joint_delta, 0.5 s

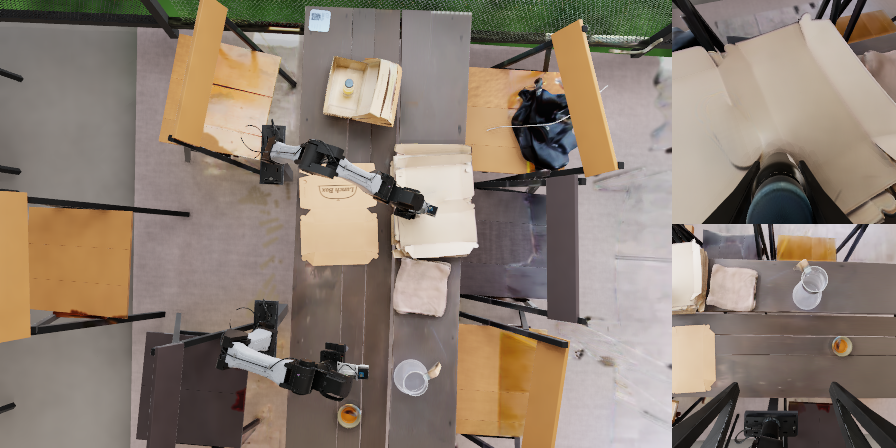R joints -12 76 97 -83 -5 -12, 273 -352 318, 47 -1 -88, 1 -100 1, 95. L joints -19 124 84 -12 1 0, 518 131 56, 59 -21 -78, -33 -95 0, 40. Camera 228 8 1987, 0 3 -100, 100 4 0

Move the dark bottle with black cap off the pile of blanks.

L496497498503497499487
